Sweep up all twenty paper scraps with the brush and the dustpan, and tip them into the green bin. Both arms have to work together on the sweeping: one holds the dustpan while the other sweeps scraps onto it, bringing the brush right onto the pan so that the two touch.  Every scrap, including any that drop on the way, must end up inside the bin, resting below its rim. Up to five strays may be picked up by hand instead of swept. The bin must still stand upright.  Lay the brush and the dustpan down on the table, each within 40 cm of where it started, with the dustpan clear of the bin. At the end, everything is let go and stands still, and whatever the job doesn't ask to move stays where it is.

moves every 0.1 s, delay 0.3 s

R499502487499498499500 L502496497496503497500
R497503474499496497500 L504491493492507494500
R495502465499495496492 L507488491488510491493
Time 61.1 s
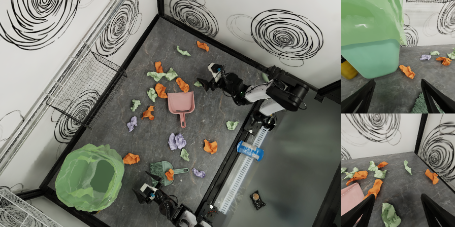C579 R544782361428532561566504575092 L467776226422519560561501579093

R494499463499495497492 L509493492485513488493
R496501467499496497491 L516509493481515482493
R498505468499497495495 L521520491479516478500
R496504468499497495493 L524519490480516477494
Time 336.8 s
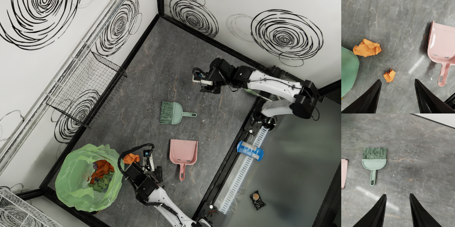C579 R539772339443582506510500600046 L479781237501597525600497509067

L501503500
L500503500
L501504499
L501503500
L500502500
L500503500
L500503500
L500502500
L500502500
L500502500
L500502499
L500502500
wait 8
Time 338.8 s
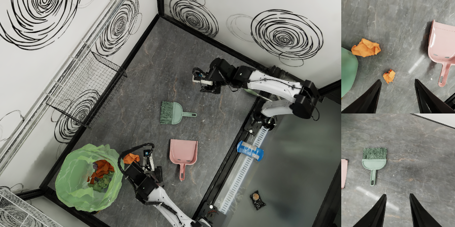C579 R539772339443582506510500600046 L479782237502597525600496509067

hold
hold
hold
hold
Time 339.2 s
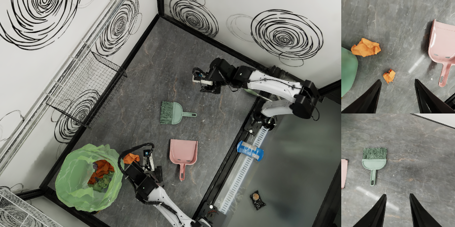C579 R539772339443582506510500600046 L479782237501597524600496509067

L495500491508499501500
L490500482516497502500
L488501472523496503500
L485495470527496505500
L485494479529499507505
L487497485529502507505
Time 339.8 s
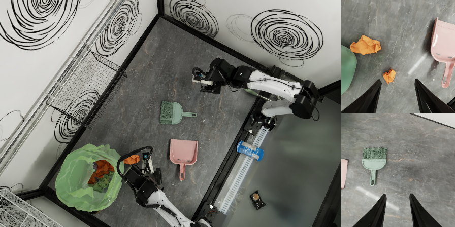C579 R539772339443582506510500600046 L478784233501596529599495512067

L492509496523503505500
L496518505518504503500
L498524516512504504500
L498531518508503503500
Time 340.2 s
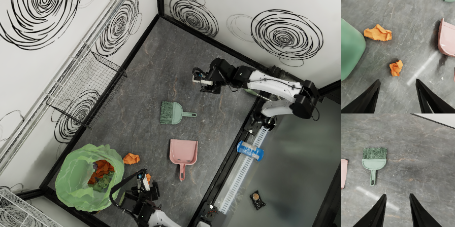C579 R539772339443582506510500600046 L473787221495587548598494520072

L497529518506502503500
L496524519505502503500
L495520518505501504500
L496520517505500503500
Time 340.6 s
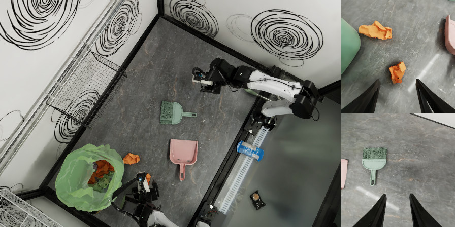C579 R539772339443582506510500600046 L473796223495584555598493519072

L498514512504500502500
L498507507503500502500
L500502503502500501495
L503502501502500500495
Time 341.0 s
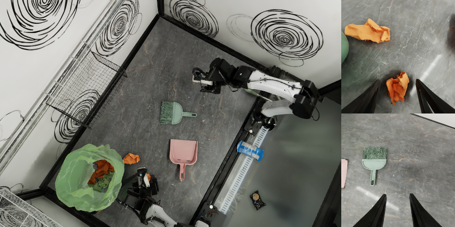C579 R539772339443582506510500600046 L472803228494582556598495517072

L503503500501500500491
L503503500501500500491
L504503500501500500491
L504503500501500500491
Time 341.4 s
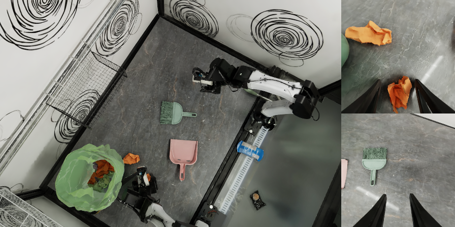C579 R539772339443582506510500600046 L470804229493582557598496518066

L504503499501501500491
L505503499501501500491
L505503499501501500491
L505503499501501500491
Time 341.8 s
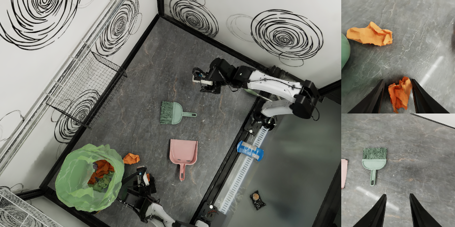C579 R539772339443582506510500600046 L470804229493581558598496518053

L505503499501501500491
L505503499501501500491
L504502499501501500491
L504502499501500499491
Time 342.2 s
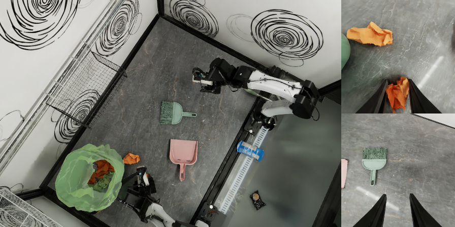C579 R539772339443582506510500600046 L470804229493581558598496518040

L504502499500500498491
L505501499500500498495
L505501499500501498495
L502490497501501500495
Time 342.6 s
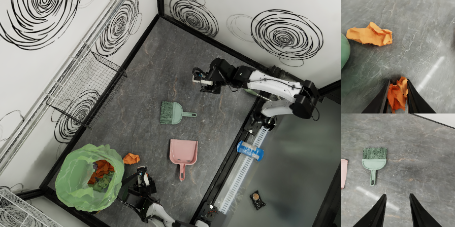C579 R539772339443582506510500600046 L470804229492581558598497518032

L499478495501501501506
L501467492502502501500
L500456492503502501500
L499452489504501501500
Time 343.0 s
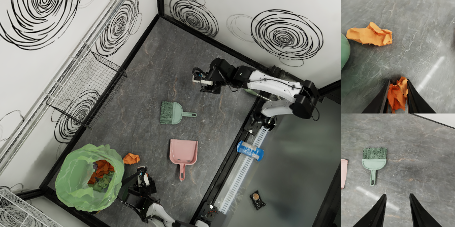C579 R539772339443582506510500600046 L471804229492581558598497518032

L502453487504502500500
L506457484503502498500
L508459483502502498500
L509471488501502498500
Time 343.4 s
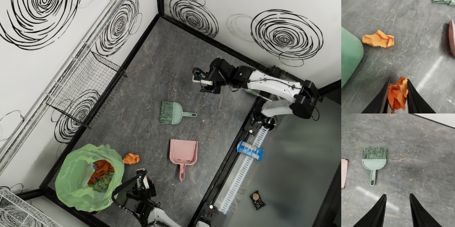C579 R539772339443582506510500600046 L470794226491581558598499517032

L510484493500502498500
L509492498500502498500
L505493499
L502492500
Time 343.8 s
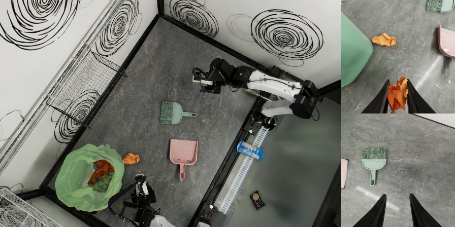C579 R539772339443582506510500600046 L471785221491581558598498517032

L501491500
L500491501
L500491501
L500491501
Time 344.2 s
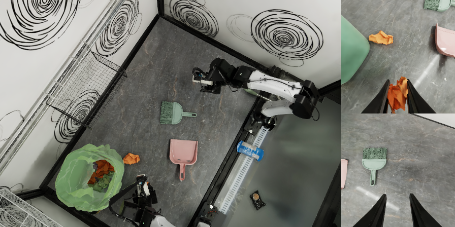C579 R539772339443582506510500600046 L473785221493582557599496517032

L500491501
L499491500
L499491500
L499491500
L500491501
L500491501
L499491501
L499491501
L498490501
L497477500502497504500
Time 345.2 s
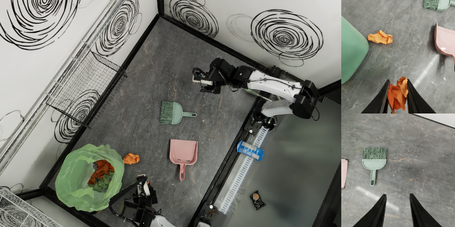C579 R539772339443582506510500600046 L473786220494582557599496516032

L495463499501493507500
L494450498501491509500
L492446497501489510500
L495450497500489509500
L497454496499488508500
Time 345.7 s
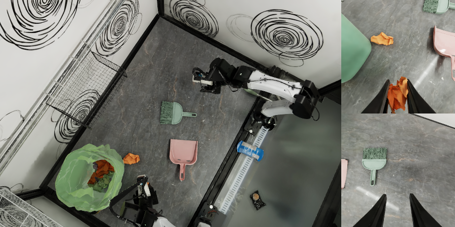C579 R539772339443582506510500600046 L473780220490581558598499519032

L497454495498487508500
L496452494499486509500
L494451494499486509500
L493452493500486510500
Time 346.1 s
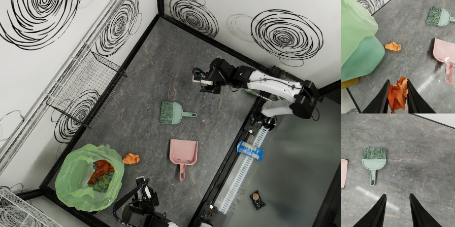C579 R539772339443582506510500600046 L472765220476578557596509528032

L490452494500486510500
L489452494500486510500
L483453497500486510500
L479455498500486509500
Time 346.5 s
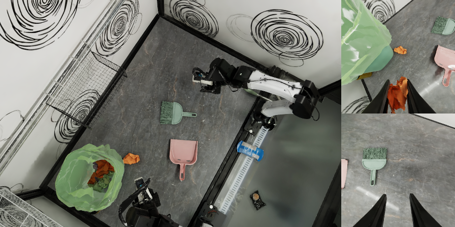C579 R539772339443582506510500600046 L471752220463576554591518537032

L474458500500487509500
L471461501500488509500
L468464503501489510500
L466463504502490511500
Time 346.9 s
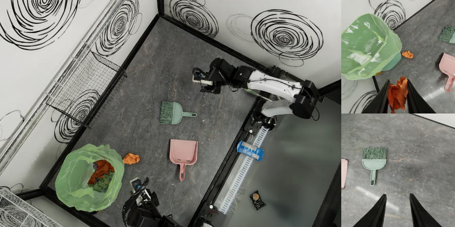C579 R539772339443582506510500600046 L467738220451572550585527546032

L462464506502491511500
L459464508502492512500
L455466508502494513500
L453468508502495513500
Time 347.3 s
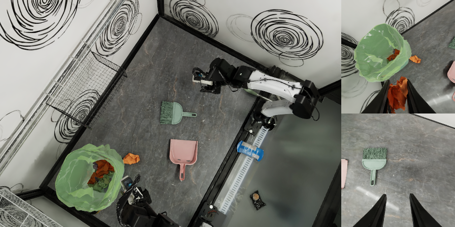C579 R539772339443582506510500600046 L459730222443568545579532552032

L451471508502496513500
L450472509502497513500
L450477508502497512500
L449480508503498512500
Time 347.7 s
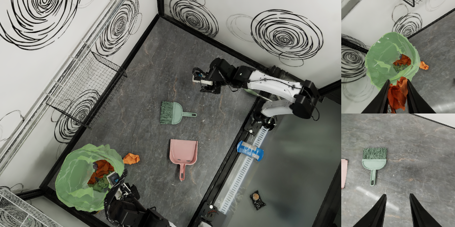C579 R539772339443582506510500600046 L448725225438565543575536555032

L450486507503499511500
L451490507503500510500
L453495507503500510500
L455498507503500509500
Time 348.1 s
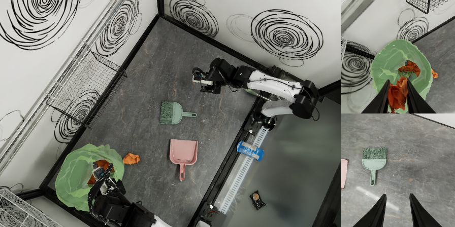C579 R539772339443582506510500600046 L434724229434563542573540555032

L467492505504499509530
L477484502504499509530
L487477501504500509518
L489475500504500509500
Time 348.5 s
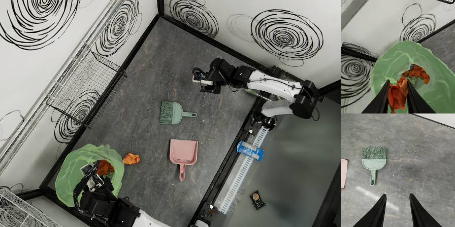C579 R539772339443582506510500600046 L423730231434562542573541555038

L490477500504500509500
L490478499504499508500
L490479499503499508500
L491480499503499507500
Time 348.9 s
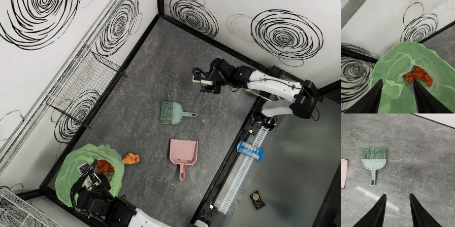C579 R539772339443582506510500600046 L421730231433562542573541555061

L501474499504498507500
L511467500505496507500
L523463504505496507506
L533460504505496507506
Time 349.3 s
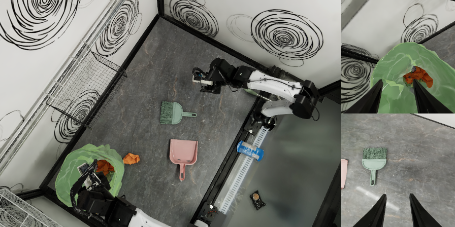C579 R539772339443582506510500600046 L420730232433561542573542555061

L540466508504497506507
L539476508503497504500
L537487507501497501506
L536495507500497500500
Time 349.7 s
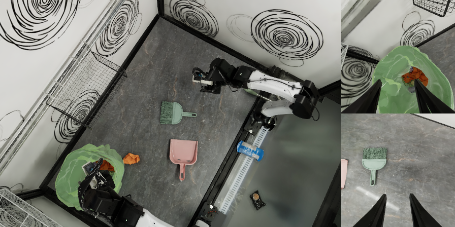C579 R539772339443582506510500600046 L427724234431558543571543556067

L536499507499498499506
L537500507498499499500
L535501507497501500506
L534503507496502500500
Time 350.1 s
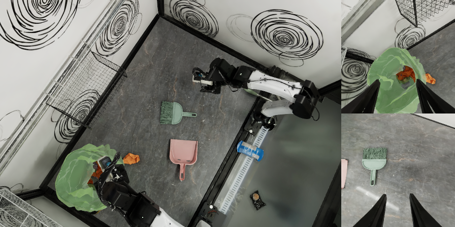C579 R539772339443582506510500600046 L440723239433559545573542554074

L533508507493505499506
L532510508492506499505
L528517508489508498506
L524522508487509498500
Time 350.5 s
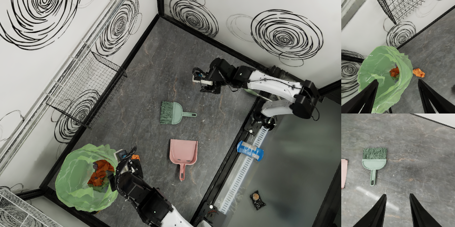C579 R539772339443582506510500600046 L453726244438565545578542546081

L521522509486512497505
L520524512485514497500
L516529512484516496500
L514528512484518495500
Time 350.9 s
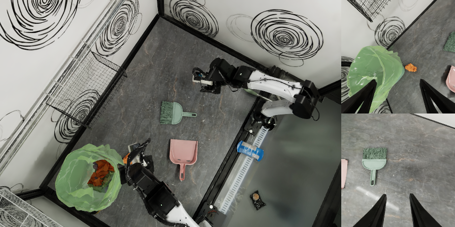C579 R539772339443582506510500600046 L463732248447572544585542533088

L509526509484518495500
L507524508484519495500
L506526506484519495500
L505529504484520494500
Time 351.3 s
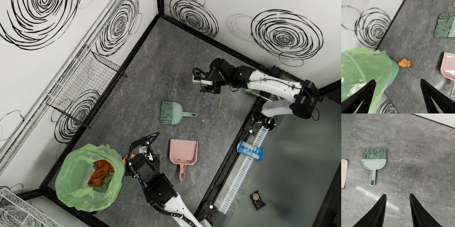C579 R539772339443582506510500600046 L468743251459583538591540511090

L503530501484520493500
L501530500484521492500
L500529499485521492500
L500529498485522492500
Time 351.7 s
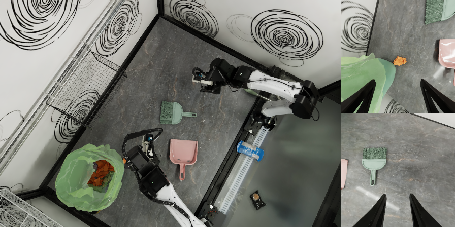C579 R539772339443582506510500600046 L470752253470590531594534491090

L499530496486522492500
L498530496486522491500
L497530496487522491500
L498528496488521492500
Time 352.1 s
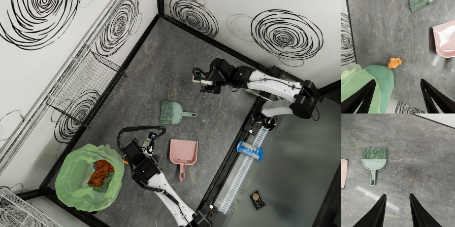C579 R539772339443582506510500600046 L470763254485597519591521464090

L500521494491517493500
L500516493491514494500
L498513493492512495500
L497512493492510496500
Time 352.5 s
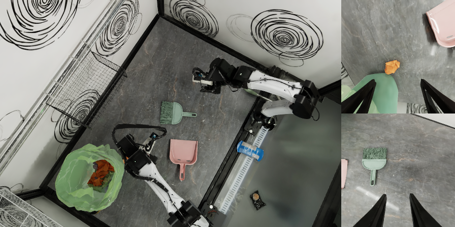C579 R539772339443582506510500600046 L468773255496600508582508444090

L498513491492509496500
L498511490492508497500
L497507490494505498500
L499505492495503498500
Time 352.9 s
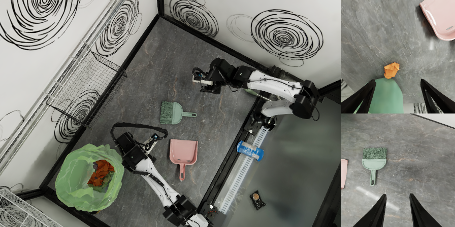C579 R539772339443582506510500600046 L468778255500600503575502433090

L502505494496501498500
L505506495497500497500
L504505495497500497500
L504505495497500497500
